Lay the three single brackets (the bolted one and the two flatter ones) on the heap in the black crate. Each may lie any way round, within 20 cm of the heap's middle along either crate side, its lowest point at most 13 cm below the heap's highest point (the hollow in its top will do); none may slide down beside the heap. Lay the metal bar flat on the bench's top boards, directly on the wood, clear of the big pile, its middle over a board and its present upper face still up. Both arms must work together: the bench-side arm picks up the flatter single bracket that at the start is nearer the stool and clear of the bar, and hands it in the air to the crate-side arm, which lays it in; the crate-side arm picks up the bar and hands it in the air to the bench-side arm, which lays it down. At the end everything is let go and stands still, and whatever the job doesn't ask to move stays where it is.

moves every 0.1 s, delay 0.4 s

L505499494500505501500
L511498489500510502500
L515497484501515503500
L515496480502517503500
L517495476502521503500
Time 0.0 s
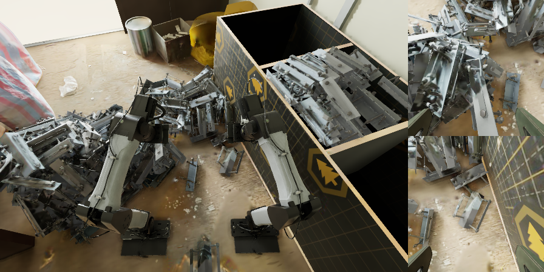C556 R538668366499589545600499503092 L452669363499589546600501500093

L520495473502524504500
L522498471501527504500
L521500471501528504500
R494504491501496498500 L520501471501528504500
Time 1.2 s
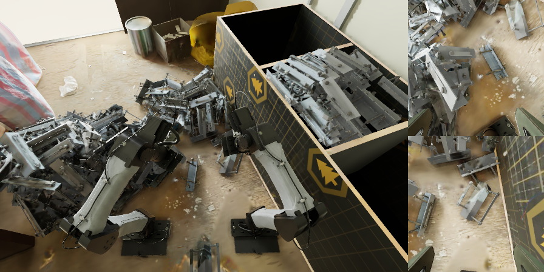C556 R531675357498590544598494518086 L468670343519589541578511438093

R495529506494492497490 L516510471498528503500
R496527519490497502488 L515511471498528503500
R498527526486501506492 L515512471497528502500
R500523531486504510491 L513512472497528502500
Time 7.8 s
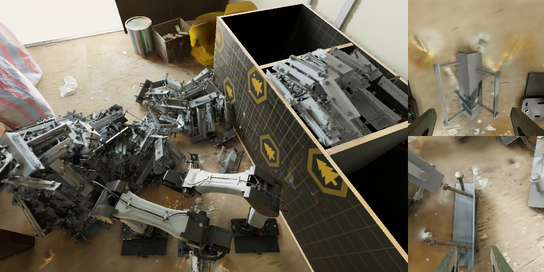C556 R490720346509580559599498488037 L493713272497599487400497498083

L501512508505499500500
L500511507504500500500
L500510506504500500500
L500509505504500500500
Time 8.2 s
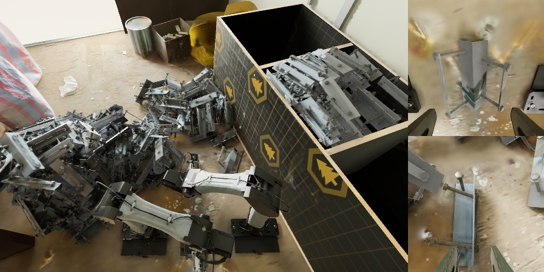C556 R490720346509580559599498488037 L495716275498600497400498496083

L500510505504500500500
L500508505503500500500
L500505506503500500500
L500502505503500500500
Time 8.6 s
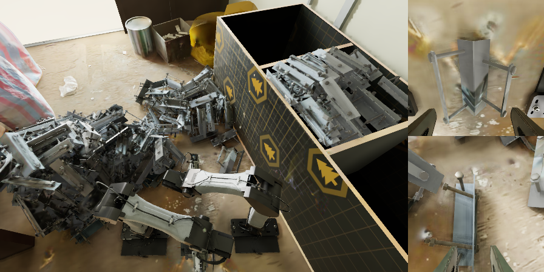C556 R490720346509580559599498488037 L495719275498600497400498496083

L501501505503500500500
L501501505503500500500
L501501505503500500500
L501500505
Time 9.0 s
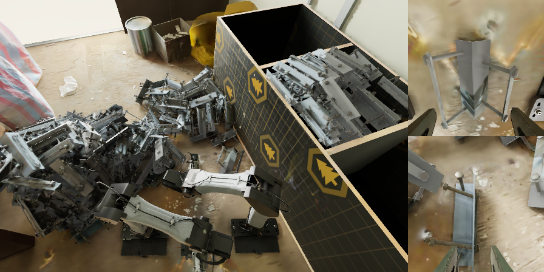C556 R490720346509580559599498488037 L495721275498600498400498496083

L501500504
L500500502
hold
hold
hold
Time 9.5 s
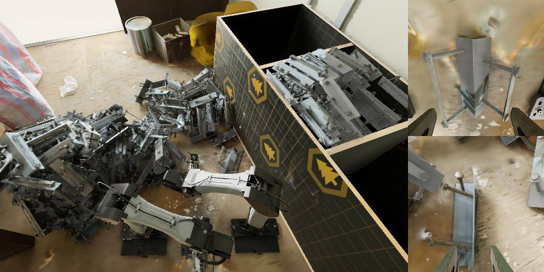C556 R490720346509580559599498488037 L495721276498600500400498496083

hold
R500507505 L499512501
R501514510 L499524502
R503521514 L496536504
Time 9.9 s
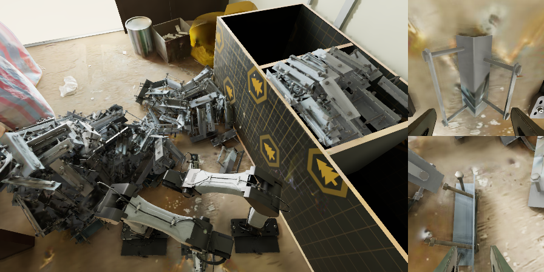C556 R490720346509580559599498488037 L495721276498600501400498496083

R506527515499500496500 L494540504
R507530514498500495500 L494536504
R507533513498499494500 L496531503
R507532511498499494500 L498522503
R507529510498498494500 L498516503
